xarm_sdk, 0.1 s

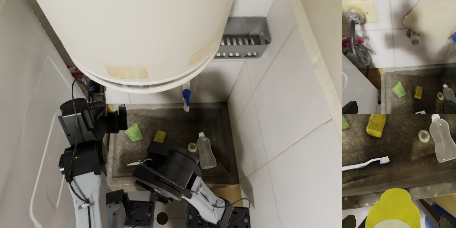R 159 14 127, 48 -4 -88, -5 -100 1, 92. L 273 201 478, 83 0 -56, 1 -100 1, 92. Camera -42 4 1097, 44 1 -90, 6 -100 1
right.set_servo_cartesian([159.0, 14.2, 127.4, 179.1, -28.7, -2.6])
right.set_gripper_position(850)
left.set_servo_cartesian([273.0, 200.7, 478.3, 179.3, -56.2, 1.0])
left.set_gripper_position(850)

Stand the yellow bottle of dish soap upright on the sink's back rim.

right.set_servo_cartesian([160.8, 17.8, 126.4, 179.7, -28.8, -2.9])
left.set_servo_cartesian([273.0, 200.7, 478.4, 179.3, -56.2, 1.0])
